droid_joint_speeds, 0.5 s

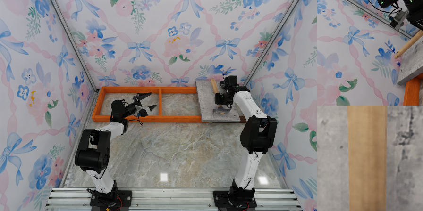R joints -1 121 109 -49 -1 1, 526 -314 128, 47 1 -88, -3 -100 -3, 24. L joints -7 101 54 63 58 48, 418 106 267, 40 -91 14, -39 -30 -87, 70. Camera -108 68 889, 62 1 -79, 1 -100 0

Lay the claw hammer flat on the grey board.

[0.00, 0.00, 0.00, 0.00, 0.00, 0.00, 1.00, 0.00, 0.00, 0.00, 0.02, 0.00, 0.00, 0.25]
